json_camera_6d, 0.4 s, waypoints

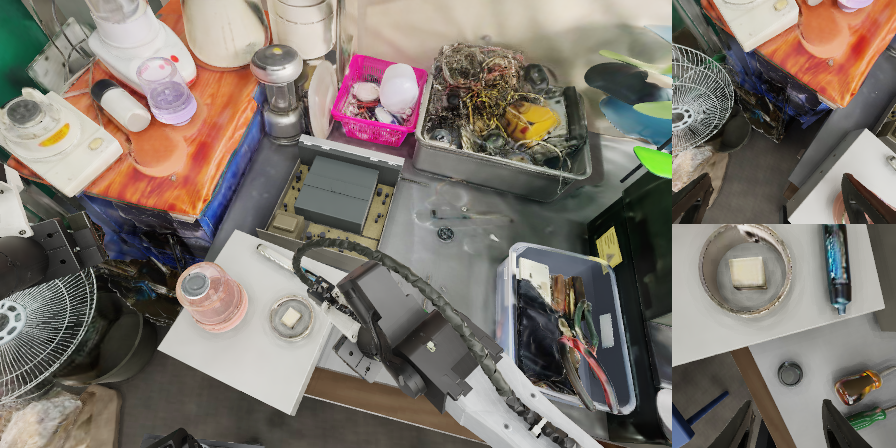R 27 179 551, -31 25 92, 61 -69 40, 50. L -365 27 452, -26 -15 96, 92 -33 20, 92. Camera 699, 1 -51 -86
{"right": {"position": [0.027, 0.179, 0.551], "rotation": [-0.731, -0.680, -0.057, 0.609, -0.687, 0.395], "gripper": 0.050}, "left": {"position": [-0.365, 0.027, 0.452], "rotation": [-0.287, -0.933, -0.219, 0.923, -0.330, 0.196], "gripper": 0.092}}

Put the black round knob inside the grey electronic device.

{"right": {"position": [0.047, 0.222, 0.612], "rotation": [-0.776, -0.628, -0.059, 0.548, -0.718, 0.429], "gripper": 0.050}, "left": {"position": [-0.365, 0.027, 0.452], "rotation": [-0.288, -0.933, -0.217, 0.924, -0.330, 0.195], "gripper": 0.093}}
